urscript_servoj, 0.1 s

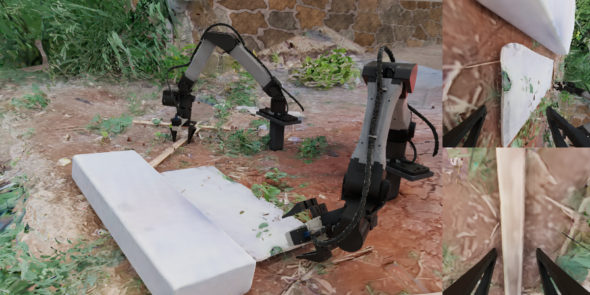R joints -36 136 77 -28 -18 -86, 357 -492 25, 23 21 -95, 77 -64 5, 63. L joints 33 142 78 -26 56 17, 402 385 53, 44 -71 -55, 4 -60 80, 93. Camera 905 1028 550, -41 -85 -33, -90 44 0
servoj([-0.6262, 2.3745, 1.3501, -0.4808, -0.3113, -1.5030]) # right
rq_move(82) # right
servoj([0.5688, 2.4810, 1.3586, -0.4612, 0.9809, 0.2989]) # left
rq_move(0) # left

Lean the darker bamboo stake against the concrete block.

servoj([-0.6174, 2.3785, 1.3420, -0.4802, -0.3099, -1.4997]) # right
rq_move(85) # right
servoj([0.5660, 2.4206, 1.3885, -0.4908, 0.9992, 0.2654]) # left
